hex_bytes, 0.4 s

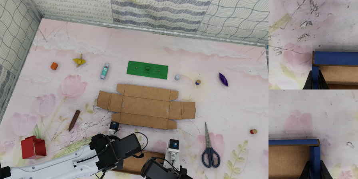R 124 742 -24, 5 96 27, 99 0 -16, 16. L -83 740 13, -5 100 2, 99 5 -15, 8. Camera 767, 1 94 35, 100 -1 0

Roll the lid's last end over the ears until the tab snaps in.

80081C8057A97F67D0FFF80F7F07FE8047F9805FC1
